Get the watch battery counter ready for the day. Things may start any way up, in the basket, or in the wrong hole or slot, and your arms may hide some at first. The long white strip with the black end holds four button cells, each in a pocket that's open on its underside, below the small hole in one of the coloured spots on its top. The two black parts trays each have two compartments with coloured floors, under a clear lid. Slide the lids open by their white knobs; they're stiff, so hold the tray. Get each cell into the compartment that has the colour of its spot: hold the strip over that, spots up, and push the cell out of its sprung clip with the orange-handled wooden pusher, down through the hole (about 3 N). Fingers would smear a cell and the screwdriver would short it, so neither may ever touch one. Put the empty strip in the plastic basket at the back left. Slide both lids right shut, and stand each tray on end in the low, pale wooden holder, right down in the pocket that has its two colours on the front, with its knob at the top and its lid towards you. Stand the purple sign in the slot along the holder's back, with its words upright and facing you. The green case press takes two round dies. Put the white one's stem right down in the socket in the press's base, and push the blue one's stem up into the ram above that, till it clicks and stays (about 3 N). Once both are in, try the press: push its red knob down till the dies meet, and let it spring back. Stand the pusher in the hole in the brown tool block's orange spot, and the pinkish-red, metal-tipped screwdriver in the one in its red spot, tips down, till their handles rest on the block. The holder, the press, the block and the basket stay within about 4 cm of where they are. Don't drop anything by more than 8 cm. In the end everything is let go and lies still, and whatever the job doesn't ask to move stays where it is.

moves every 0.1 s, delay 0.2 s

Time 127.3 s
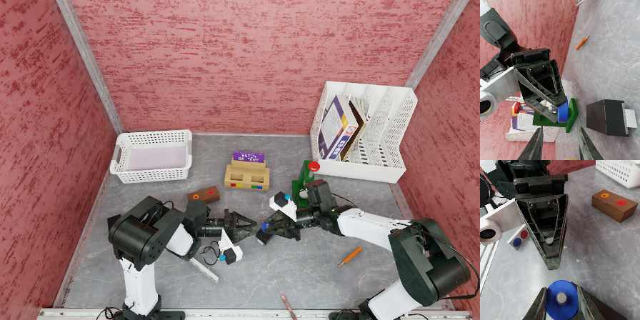C551 R525699344411546501512521597033 L517699342600508504493597479034

R500496499
R500496499 L505501502
R500496499 L509502504
R500496499 L511503506
R500496500 L513503507
R500497500 L509500507
L509499505
L509499504
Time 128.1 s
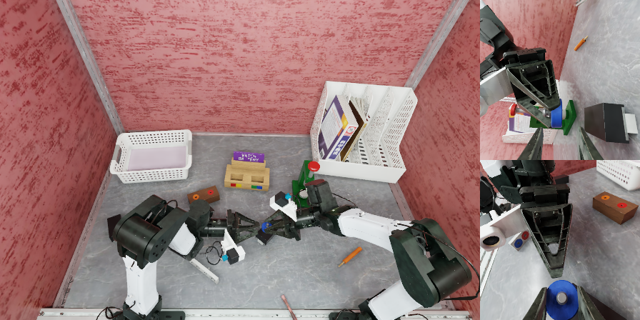C551 R525699344411545501512521597033 L519701343600509503492597478034

L512500503
L511500504
L508499505
L505497505502498499500
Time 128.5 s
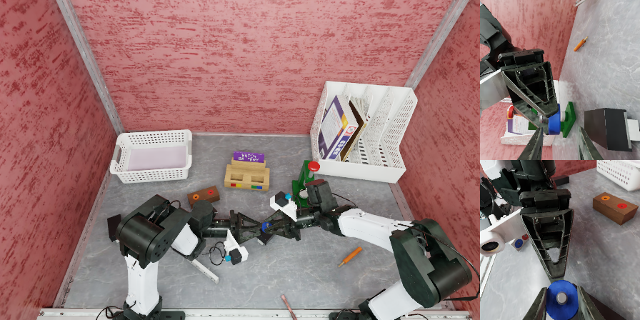C551 R525698344411545501511521597033 L521701342600509503492597477034

L504496505503498499500
L504496505503499498500
L504496504503499498500
L503496504503499498500
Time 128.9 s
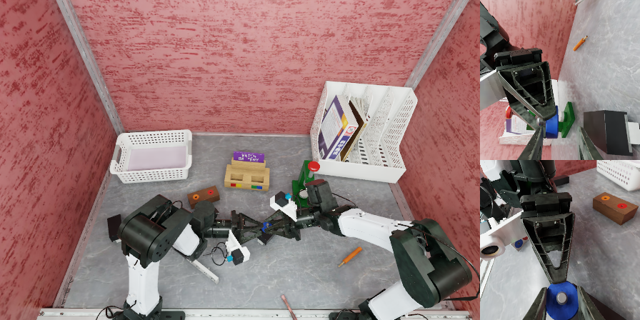C551 R525698344411545501511521597033 L522702342599510504491597477034

L503497504
L503497504
L503498503
L503498504
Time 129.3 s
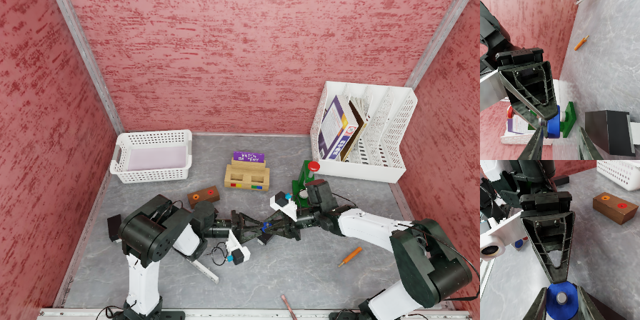C551 R525698343411545501512521597033 L522701343600509504492597477034

L503498503
L503498503
L503498503
L503498503
L503498503
L503498503
L503497503
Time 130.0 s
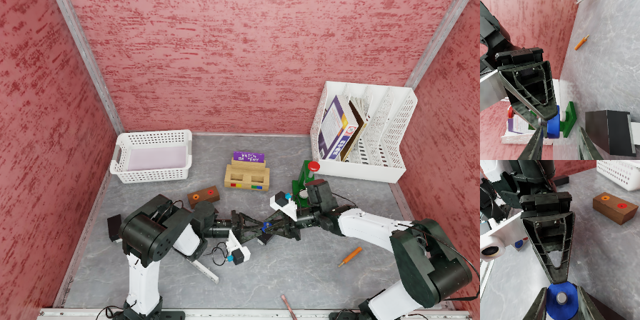C551 R525698344411545501512521597033 L522701343600509504492597478034

L503497503
L503497503
L503497503
L503497503
L502497503
L502498503
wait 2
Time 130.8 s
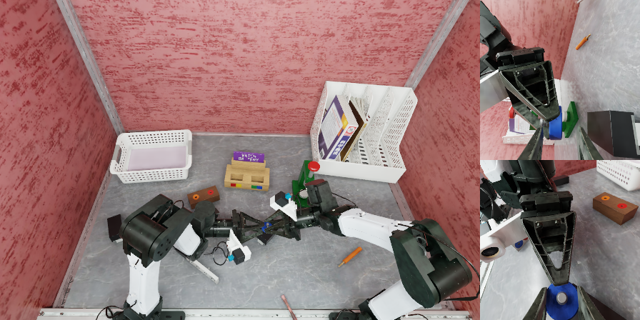C551 R525698344411545501512521597033 L523701343600508505493597479034

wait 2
L502499501
L503498501
L503498500
hold
L500500500499500501466
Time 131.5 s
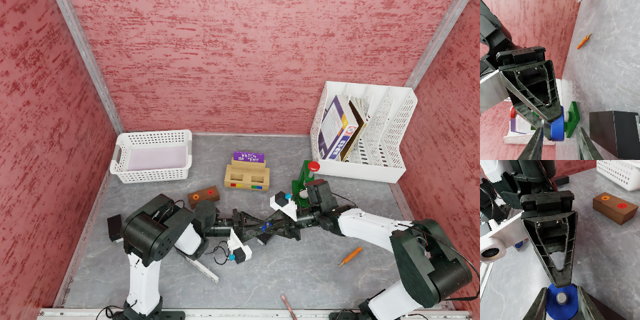C551 R525698344411545501512521597033 L524700344600508505493598479034

L500500500499500501466
L500500500499500501486
L500500500499500501489
L499501500499500501489
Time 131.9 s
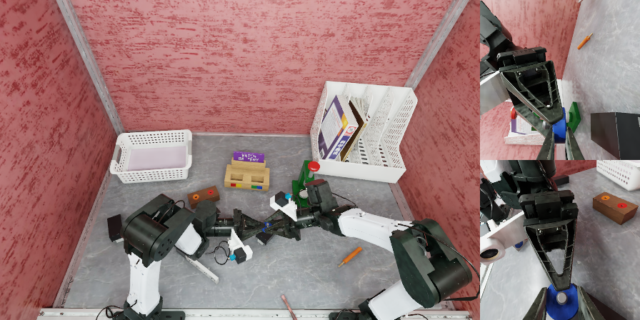C551 R525698344411545501512521597033 L524700344600507505494598480011

L500501500499500501489
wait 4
R500500500500499500518
R500500500500499500518
R500500500500500500516
R500502498 L499497500
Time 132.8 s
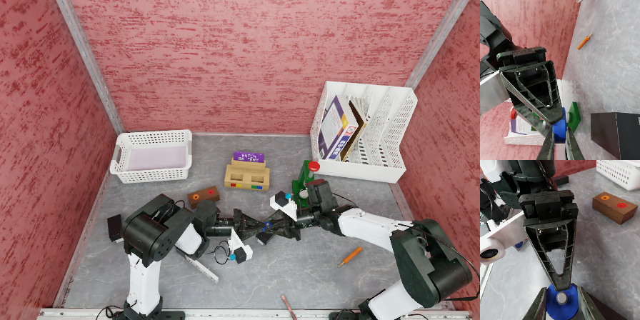C551 R525698344411545501512521597041 L524701344600508505493597479011

R500503498 L500495500
R501503498 L500494500503500498490
R497491503500501506500 L500495500503500498490
R494479508501502513500 L500495500503500498490
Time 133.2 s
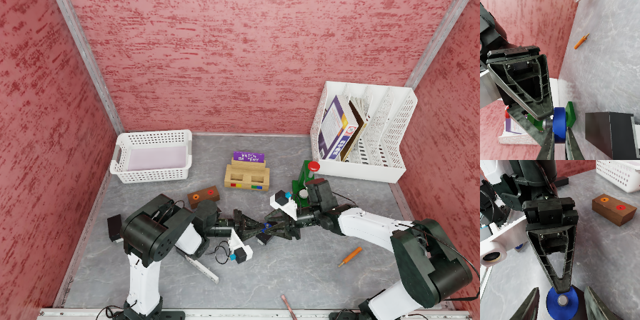C551 R525698344410544501512521597049 L524702344599510505491597476011

R496478505502504519500 L500494500503500498490
R500483499501504523500 L500495500503501498490
R504498496501504520500 L500494500503501498490
R503503498502503516500 L500494499503501498490
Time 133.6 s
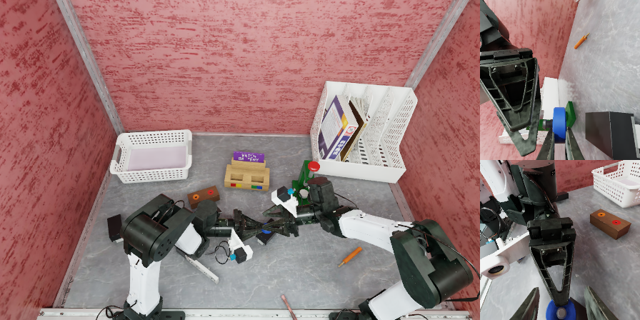C551 R523693345406534503511521597049 L524702344599510505492597476011

R502508501503503512500 L500494499503501498490
R503509500502503509500 L500494500503501498490
R503508500502503508500 L500494500503501498490
R503508500502502506500 L500495499503501498490
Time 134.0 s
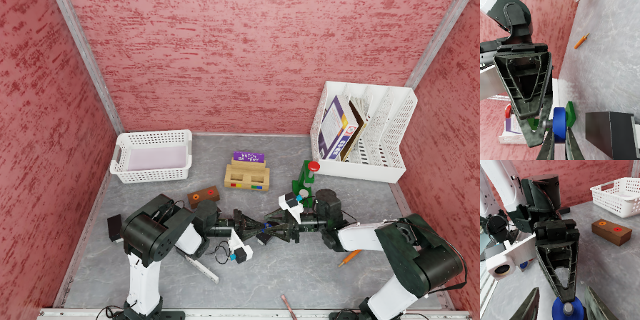C551 R524695343402519506510523597049 L524702344599510505492597476011

R504510500502502505500 L500495499503501498490
R504511499501503505500 L500494500503501498490
R505513498500503504500 L500494499503501498490
R504512498500503503500 L500495499503501498490
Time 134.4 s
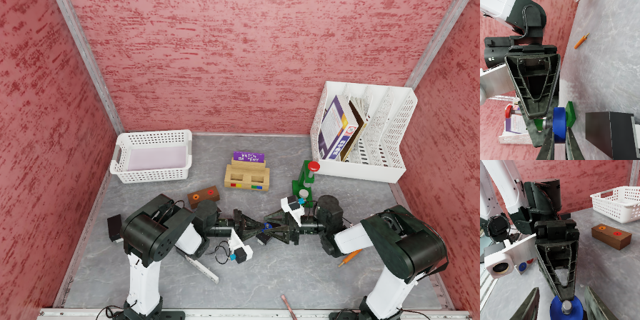C551 R524696343401513506509521597049 L524702344599510505492597476012

R504507499500503502500 L500495499503501498490
R504505500500503501500 L500495500503501498490
R504507499498503500500 L500495499503501498490
R504509499497503499500 L500494500503501498490
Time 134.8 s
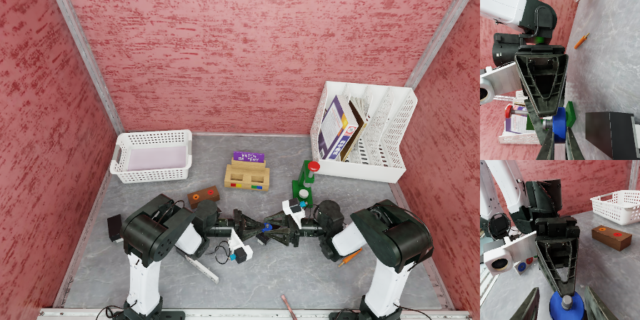C551 R524697343401509507508520598049 L524702344599510505492597476012

R504511499497503499500 L500494499503501498490
R504511499497503499500 L500495500503501498490
R504511499497503498500 L500494500503501498490
R504512499496503498500 L500494500503501498490
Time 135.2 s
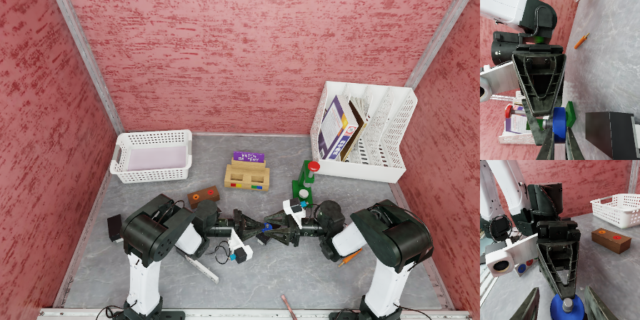C551 R524697343401508507508519598049 L524702344599510505492597476012

R504513500496503498500 L500495499503501498490
R504512499496503498500 L500495499503501498490
R504512499496503498500 L500494499503501498490
R504512499496503498500 L500494500503501498490
R504513499496503498500 L500495500503501498490
R504512499496503498500 L500494499503501498490
R504511501497503498500 L500494499503501498490
R503510502497503499500 L500495499503501498490
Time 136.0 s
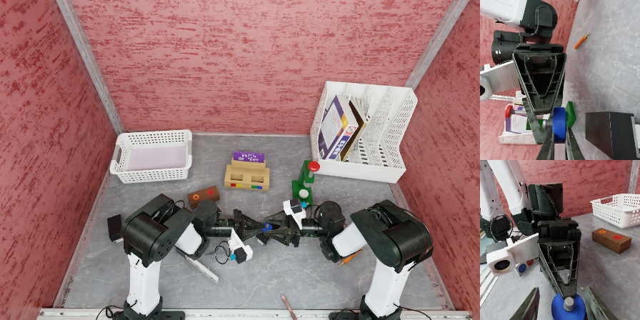C551 R524697342401508507508519598049 L524702344599510505492597476012

R503510502497503499500 L500495499503501498490
R503509501497503499500 L500495500503501498490
R503508501498503499500 L500494499503501498490
R503507501498503499500 L500495499503501498490
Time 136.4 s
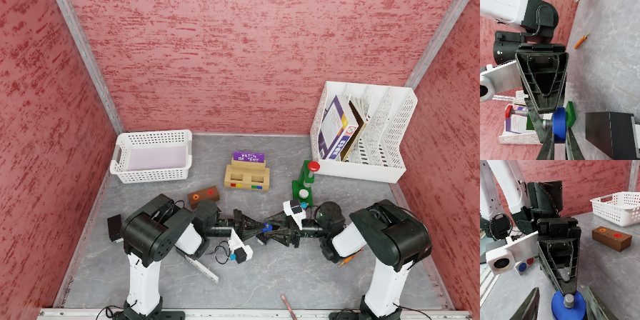C551 R524698342401508507509520598049 L524702344599510505492597476012

R503507502498503499500 L500495499503501498490
R502507502498503499500 L500494500503501498490
R502507502498503499500 L500494500503501498490
R502507502498503499500 L500495500503501498490
R503507502498503499500 L500495499503501498490
R503507502498503499500 L500494499503501498490
R502507501498502499500 L500494499503501498490
R502506502 L500495500503501498490
R502506502 L500494500503501498490
R502506502498502499500 L500494499503501498490
R502506502498502499500 L500495499503501498490
R502506502 L500495500503501498490
R502506502 L500494500503501498490
R502506502 L500494500503501498490
R501505502 L500495500503501498490
R501503501 L500495499503501498490
L500495499503501498490
L500495499503501498490
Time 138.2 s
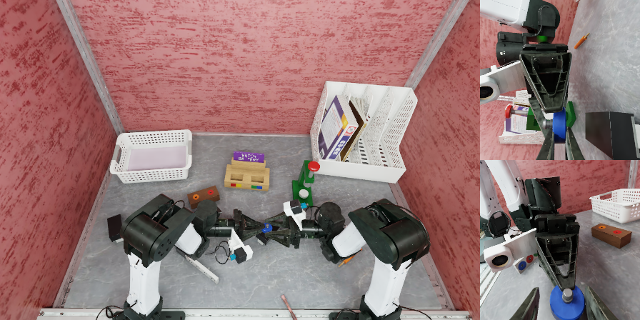C551 R525699342401509507509522597049 L524702344599510505492597476012

L500494500503501498490
L500494500503501498490
L500495499503501498490
L500495499503501498490
L500495499503501498490
L500495499
L500495499
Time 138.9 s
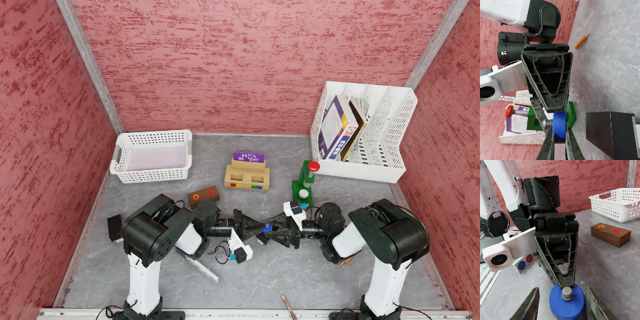C551 R525699343401509508510522597049 L524702344599510505492597477012

L500496499
L499497499
L499497499
L499498499
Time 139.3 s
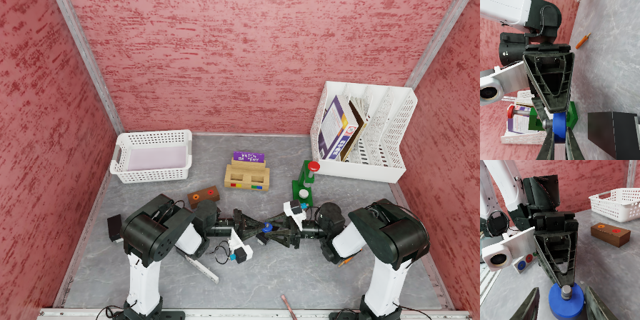C551 R525699343401509508510522597049 L524701344599509505492597478012

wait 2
R500502500
R500503500
R501506501
R501507501
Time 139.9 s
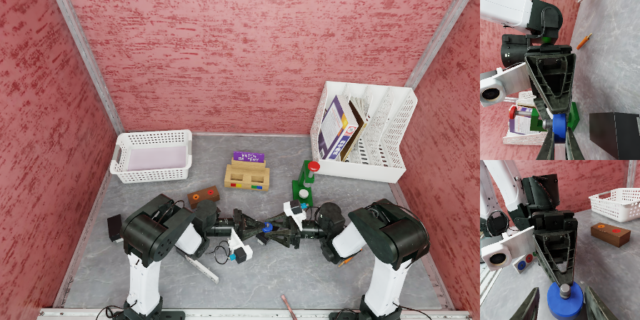C551 R525700343401509508510522597049 L524700344600508504493597479012

R501505501
hold
R499497501503500501500
R499497501503500501500
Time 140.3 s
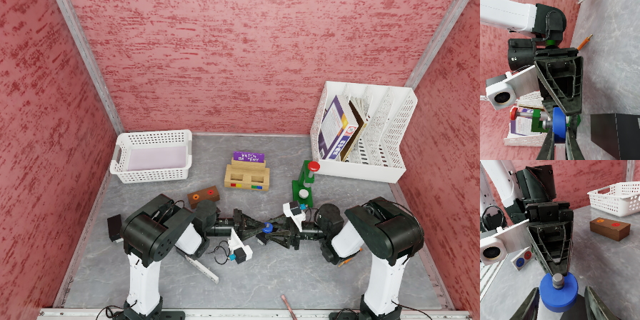C551 R525702343401511509511524596049 L524700343600508504493598479012

R499497501503500501500
R499497500503500501500
R499497500
R499498500
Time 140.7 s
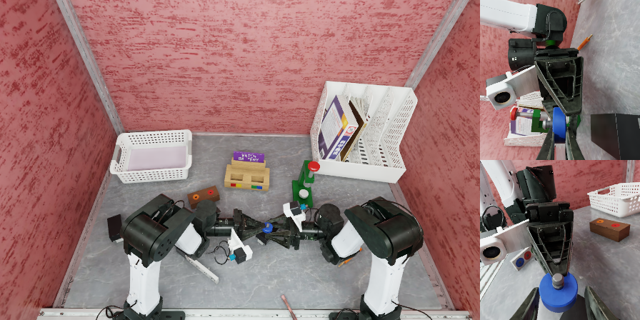C551 R525702343401510509511524597049 L524700343600508504493598479012

R499498500
R499498500
R499498500
R499498500
hold
R499498500
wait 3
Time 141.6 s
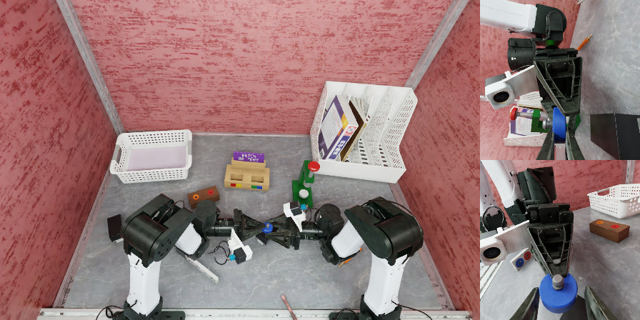C551 R525702343401510509511523597049 L524700343600508504493598479012

hold
hold
R500497499
R500495498
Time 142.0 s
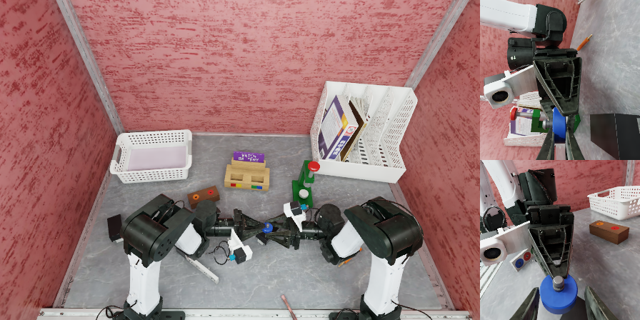C551 R525702343401509509511522597049 L524700343600508504493598479012

R500495498
R500494499
R500494500
R500494500
R500494500
R500494500
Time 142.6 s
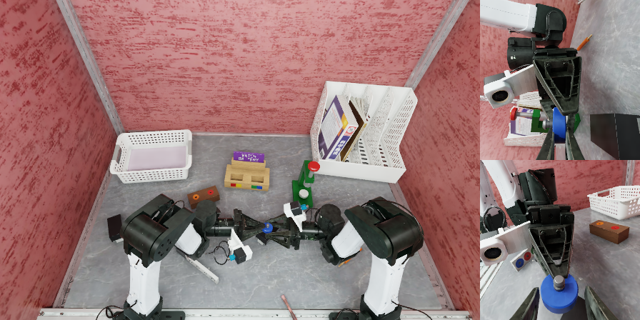C551 R525702343401510509511522597049 L524700343600508504493598479012

R500494500500500500460
R500494500501500500460
R500494501501500500469
R500494500501500500469
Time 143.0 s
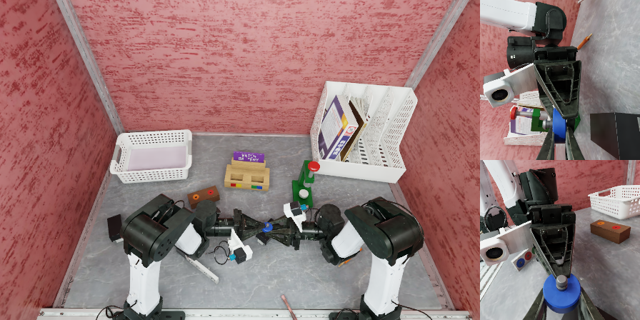C551 R525702343401510508510523597033 L524700344600508504493598479012

R500494500501500500469
R500494500
R500494500
R500494500
R500495500
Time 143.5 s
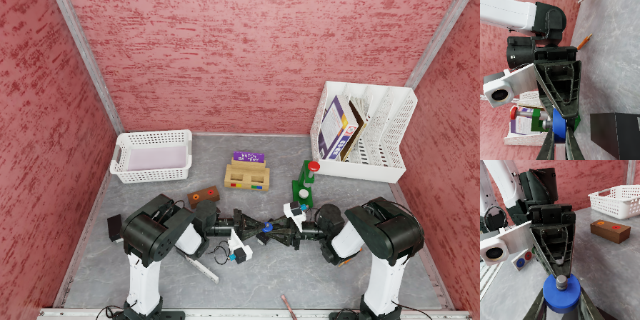C551 R525702343401510508510523597033 L524700344600508504493598479011

R499496500
R499496500
R500496500 L500502500
R500496501 L500502500
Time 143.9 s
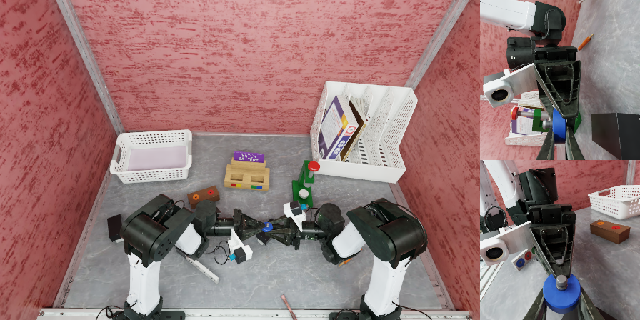C551 R525701342401510508511522597033 L524700343600507504494598480011

R500496501 L500502500
R499496500 L500502499
R499496500
R500496500 L501502500
R500496501
R500496501
R499496500
R499496500
R500496500
R500496501
R500496501
R499496501
R499496501
R499496501
R500496501
R500496501
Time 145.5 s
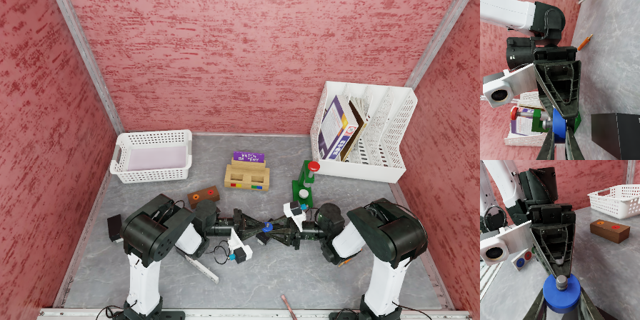C551 R525701343401511509511522597033 L524700344600507504494598480011

R500496501
R499496500501500501514
R499496501501500501510
R499496501501500501508
R500497501 L500495501
L500492501
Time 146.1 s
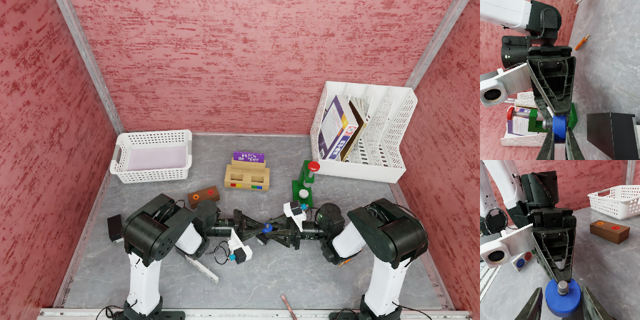C551 R525701343401510509511522597043 L524702343600509503492597478011

L500492501502499498490
L500492501502499498490
L500492501502499498490
L500492501502499498490
L500492501502499498490
L500492501502499498490
L500492501
